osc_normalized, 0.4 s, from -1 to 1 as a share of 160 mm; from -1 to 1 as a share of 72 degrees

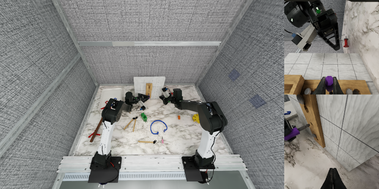R 496 -107 93, 61 64 -48, 72 -69 0, 2. L 480 8 110, 25 -97 1, 0 -1 -100, 13. Camera -57 67 796, 64 0 -77, 0 -100 0

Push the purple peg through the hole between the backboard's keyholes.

[0.000, 0.000, 0.000, 0.000, 0.000, 0.000, 0.96, 0.001, 0.002, -0.003, 0.000, 0.000, 0.000, 1.00]
